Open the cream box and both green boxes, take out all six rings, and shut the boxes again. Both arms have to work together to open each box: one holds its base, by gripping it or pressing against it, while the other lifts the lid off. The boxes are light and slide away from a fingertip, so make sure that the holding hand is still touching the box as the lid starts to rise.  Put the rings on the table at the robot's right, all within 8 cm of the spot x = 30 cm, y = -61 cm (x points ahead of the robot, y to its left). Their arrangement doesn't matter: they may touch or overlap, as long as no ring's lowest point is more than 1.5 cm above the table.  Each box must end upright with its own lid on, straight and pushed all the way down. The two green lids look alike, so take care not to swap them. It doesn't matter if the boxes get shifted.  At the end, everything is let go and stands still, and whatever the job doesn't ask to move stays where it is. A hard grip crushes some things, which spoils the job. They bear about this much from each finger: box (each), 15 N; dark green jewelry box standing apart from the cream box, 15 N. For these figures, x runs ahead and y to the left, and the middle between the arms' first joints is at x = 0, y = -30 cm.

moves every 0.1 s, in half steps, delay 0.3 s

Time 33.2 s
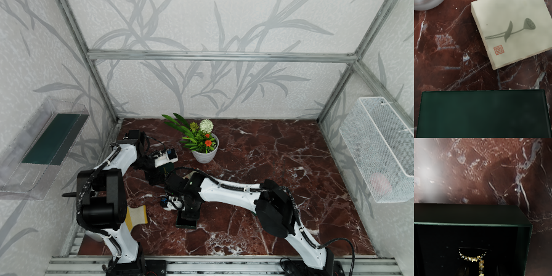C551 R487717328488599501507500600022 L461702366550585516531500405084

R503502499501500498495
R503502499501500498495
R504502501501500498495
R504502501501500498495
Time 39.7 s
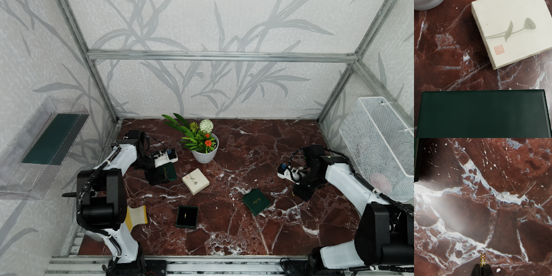C551 R597705345491599510566499575003 L461702366550585516531500405084

R508556507499500502500
R502554494493500502500
R499540491493498502500
R498526493
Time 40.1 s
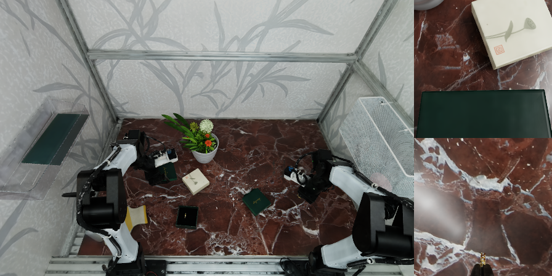C551 R602713346491599511569498572003 L461702366550585516531500405084

R499516497
R499514497
R499514496
R498514493
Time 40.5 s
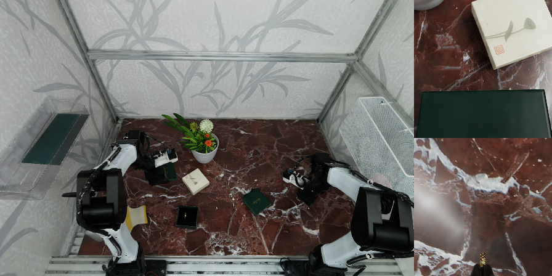C551 R601716345491599509569500573003 L461702366550585516531500405084

R498512493
R499508496
hold
hold
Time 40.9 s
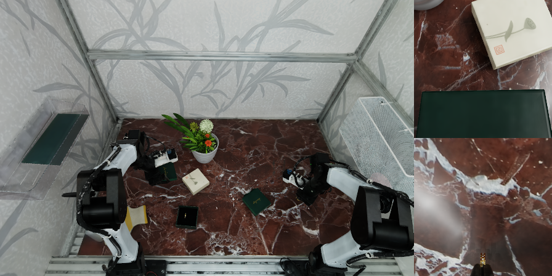C551 R601717345490599509568500573003 L461702366550585516531500405084

hold
hold
R500500500500500500521
R500500500500500500521
